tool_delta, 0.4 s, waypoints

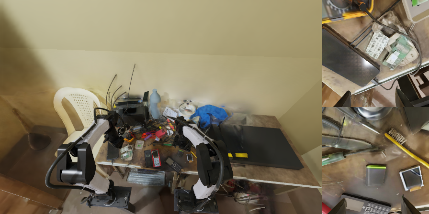R 117 774 374, -1 100 2, 93 1 -36, 63. L -285 737 384, -1 100 -2, 81 0 -58, 51. Camera 845, -1 72 69, 100 2 0

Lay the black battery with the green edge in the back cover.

R495502520499497502499 L478495499500501483507
